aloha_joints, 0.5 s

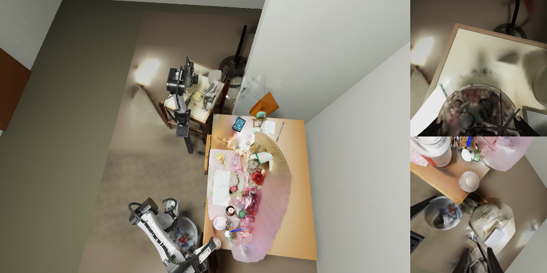R joints -43 68 73 -77 -10 -84, 192 -447 214, 34 -8 -94, 63 -72 29, 21. L joints 86 95 29 20 0 0, 24 678 8, 5 70 -71, 100 -7 0, 65. Camera 193 -210 1236, -3 33 -94, 100 8 0
[1.509, 1.651, 0.512, 0.356, 0.003, 0.007, 0.69, -0.746, 1.191, 1.282, -1.350, -0.179, -1.475, 0.22]

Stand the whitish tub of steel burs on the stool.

[1.497, 1.949, 0.720, 0.514, 0.003, 0.004, 0.63, -0.746, 1.191, 1.282, -1.350, -0.179, -1.475, 0.22]
